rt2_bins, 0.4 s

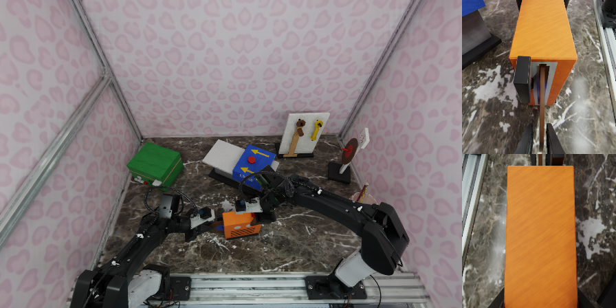R 212 -16 123, -8 50 -87, 99 17 1, 50. L 187 140 94, 15 -81 -57, -98 -18 0, 14. Camera -111 64 887, 64 -1 -77, -1 -100 0

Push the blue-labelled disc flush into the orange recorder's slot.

0 128 128 128 128 128 128 233 126 138 115 128 128 128 216
